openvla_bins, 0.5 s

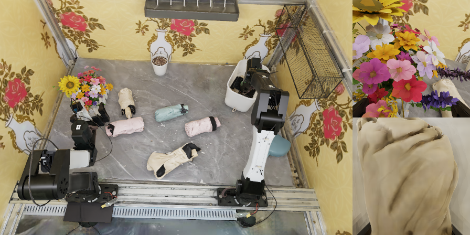R 331 -136 1138, -5 15 99, 84 54 -4, 70. L -364 -41 931, -15 -78 60, 97 -24 -6, 91. Camera 927, 3 -52 -85

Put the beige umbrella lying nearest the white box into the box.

127 136 133 122 128 128 81 128 128 128 128 128 128 255
